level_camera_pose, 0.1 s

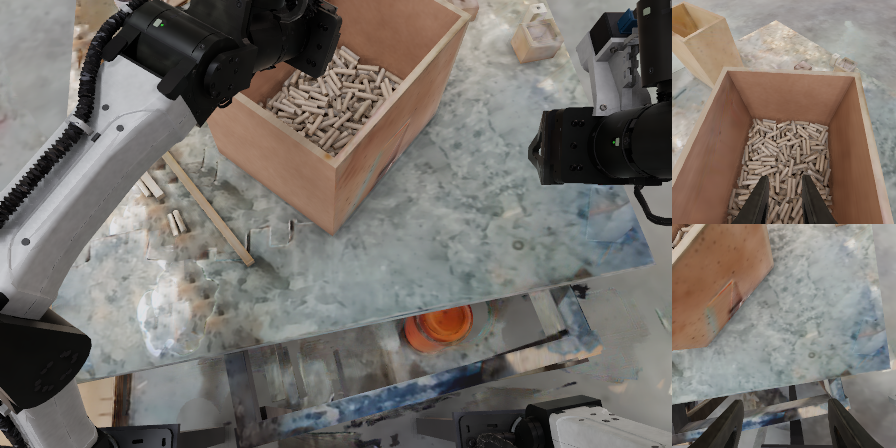R 251 428 257, -3 89 46, 100 2 4, 60. L -6 424 429, 42 55 72, 85 4 -52, 23. Camera 741, 2 93 37, 100 -2 0
R563607314497589546600502504060 L498606357542555572585504448023

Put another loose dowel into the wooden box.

L480609349542564565582505443024
